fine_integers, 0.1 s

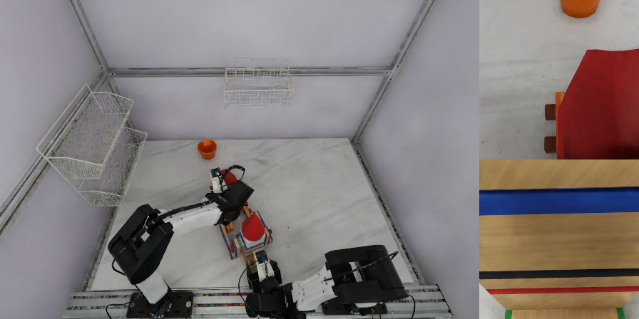R 121 -6 13, 81 31 -50, 36 -93 -1, 63. L 356 137 122, 77 31 -57, 36 -93 -2, 17. Camera -127 62 878, 65 -1 -76, -2 -100 0
12148,-643,1278,-25279,-4609,-14600,6300,35614,13664,12200,-25835,-4700,-13567,1747

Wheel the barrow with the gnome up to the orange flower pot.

12153,-649,1292,-25275,-4605,-14613,2178,35623,13523,11744,-25829,-4828,-13709,1680
